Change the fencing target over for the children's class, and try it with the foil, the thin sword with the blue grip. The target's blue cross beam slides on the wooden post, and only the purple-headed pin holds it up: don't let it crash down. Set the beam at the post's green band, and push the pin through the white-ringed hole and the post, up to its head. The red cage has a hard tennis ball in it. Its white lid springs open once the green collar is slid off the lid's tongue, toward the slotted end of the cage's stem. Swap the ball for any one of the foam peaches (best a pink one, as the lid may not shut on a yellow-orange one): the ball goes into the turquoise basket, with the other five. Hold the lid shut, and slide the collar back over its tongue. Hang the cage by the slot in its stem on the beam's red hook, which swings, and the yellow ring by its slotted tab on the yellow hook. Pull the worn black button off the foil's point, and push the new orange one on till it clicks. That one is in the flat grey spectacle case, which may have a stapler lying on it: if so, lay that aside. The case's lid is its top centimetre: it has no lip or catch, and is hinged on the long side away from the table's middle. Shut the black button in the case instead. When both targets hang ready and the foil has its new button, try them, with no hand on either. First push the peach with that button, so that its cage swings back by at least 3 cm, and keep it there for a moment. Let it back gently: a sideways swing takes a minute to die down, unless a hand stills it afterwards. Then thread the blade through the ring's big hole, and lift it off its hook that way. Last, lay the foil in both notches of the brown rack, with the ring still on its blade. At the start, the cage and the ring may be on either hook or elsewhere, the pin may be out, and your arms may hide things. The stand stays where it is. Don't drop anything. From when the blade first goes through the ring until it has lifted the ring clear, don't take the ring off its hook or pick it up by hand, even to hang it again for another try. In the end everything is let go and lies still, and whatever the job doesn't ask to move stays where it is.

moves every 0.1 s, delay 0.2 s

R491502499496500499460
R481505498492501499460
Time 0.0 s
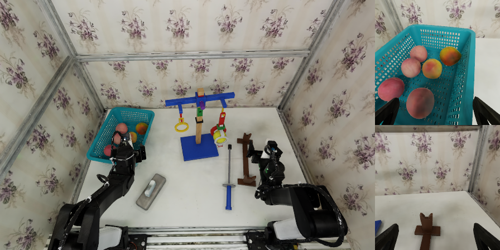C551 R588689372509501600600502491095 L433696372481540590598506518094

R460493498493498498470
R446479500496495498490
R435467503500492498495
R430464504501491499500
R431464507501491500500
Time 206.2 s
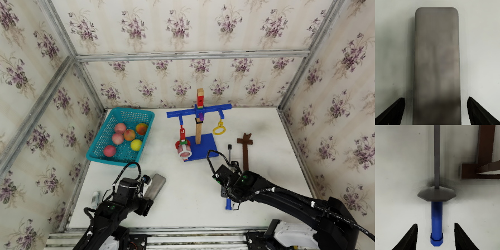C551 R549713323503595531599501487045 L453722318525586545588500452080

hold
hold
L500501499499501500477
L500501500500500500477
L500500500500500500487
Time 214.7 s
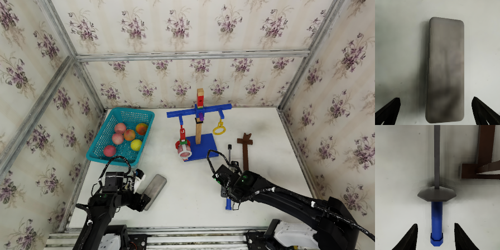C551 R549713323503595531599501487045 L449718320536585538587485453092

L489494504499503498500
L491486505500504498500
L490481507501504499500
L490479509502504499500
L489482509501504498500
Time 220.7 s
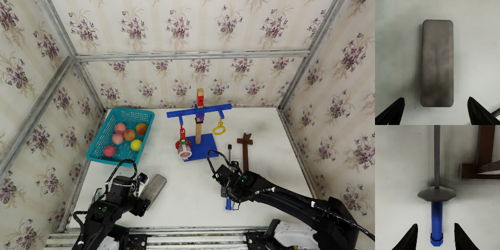C551 R549713323503595531599501487045 L452712315526586545587499451081

hold
L505506508503502500500
L509511518506503499500
L509519517505503499500
L509520513503503499500
L506518505501502500500
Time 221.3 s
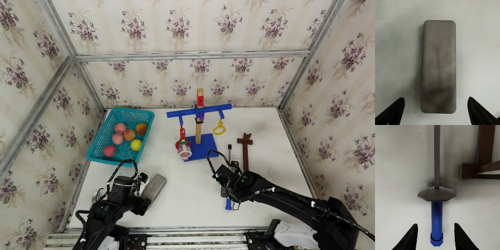C551 R549713323503595531599501487045 L452715317526585545587500451081

L504517499499502500500
L502510499
L502504500
L502499502
L502498502
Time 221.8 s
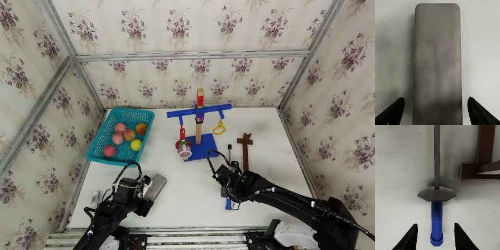C551 R549713323503595531599501487045 L453723317526587543587499450081

L502499501
L502499500
hold
L501499500501500500476
L501499500501500500476
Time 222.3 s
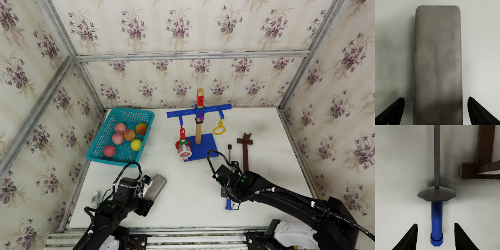C551 R549713323503595531599501487045 L453723318526586544587499450081

L501499500501500500487
hold
hold
hold
L500501499500500500506
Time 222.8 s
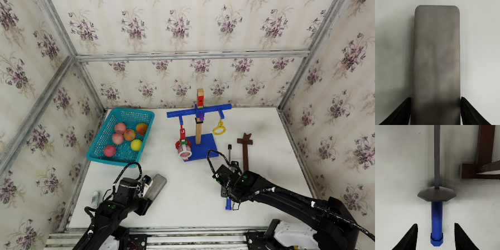C551 R549713323503595531599501487045 L453723318526586544586500450062

hold
hold
hold
L508498495495506491500
L516494490491511482500
L514489492489510475500
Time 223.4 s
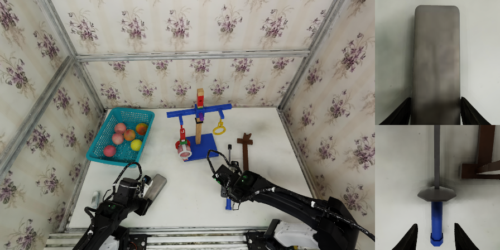C551 R549713323503595531599501487045 L454723318526586544586499450062

L513486493487510473500
L512485493486509472500
L511484493487508472500
L509483493488507472500
L507482494488505473500
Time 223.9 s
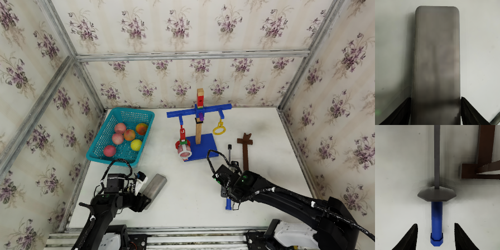C551 R549713323503595531599501487045 L453722318546583532583472451062

L506483495488505472500
L505482495488504472500
L504482498488503472500
L503481499489502473500
L500484502491501477500
